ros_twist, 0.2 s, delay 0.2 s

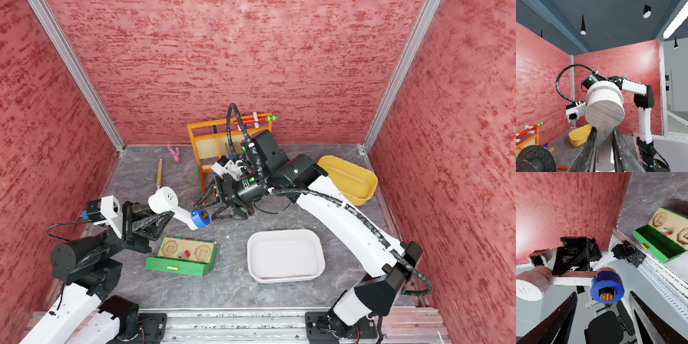R 170 48 376, -25 87 -42, 15 -39 -91, 67. L 146 121 421, 24 -86 45, -96 -27 -2, 18. Camera -131 -60 883, 63 -1 -77, -1 -100 0

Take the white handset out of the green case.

right_twist: {linear: {x: -0.005, y: 0.017, z: -0.007}, angular: {x: 0.00, y: 0.00, z: 0.00}}
right_gripper: {position: 0.068}
left_twist: {linear: {x: 0.000, y: 0.000, z: 0.000}, angular: {x: 0.00, y: 0.00, z: 0.00}}
left_gripper: {position: 0.003}
